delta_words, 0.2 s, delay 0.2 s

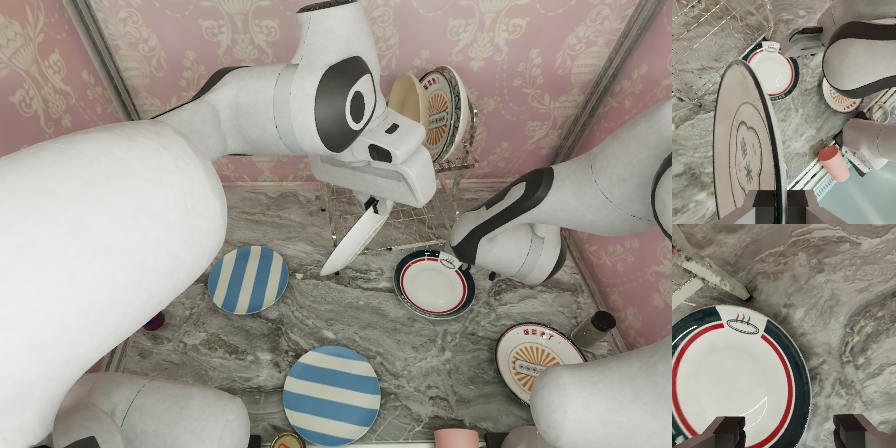R 323 763 496, -13 99 6, 92 15 -36, 48. L 56 448 412, 24 96 -15, 76 -28 -59, 6. Camera 871, -1 77 64, 100 1 0

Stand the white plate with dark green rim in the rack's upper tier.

R down 24 near 7 tipnear 1 ccw 1 open 2 L right 7 up 91 away 19 tipnear 1 ccw 10 tipright 5 close 6
